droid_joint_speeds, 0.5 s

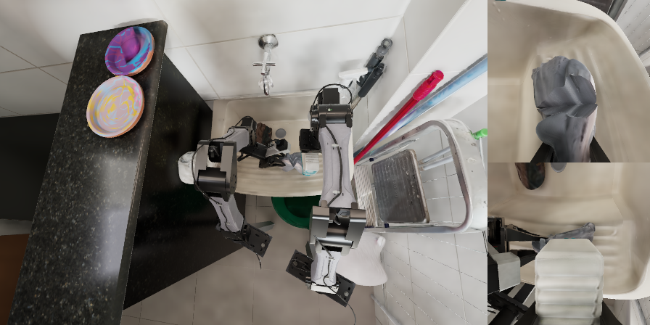R joints 23 124 115 -81 -13 -3, 366 53 121, -11 21 -97, 42 -88 -24, 38. L joints 21 118 61 -44 53 88, 314 132 3, 15 -78 -60, -90 -36 24, 29. Camera 151 -10 876, 10 31 -95, 45 -86 -23

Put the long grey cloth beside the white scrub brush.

[0.04, 0.07, 0.12, -0.06, 0.01, 0.06, 1.00, 0.05, 0.04, 0.00, 0.00, 0.01, 0.06, 1.00]
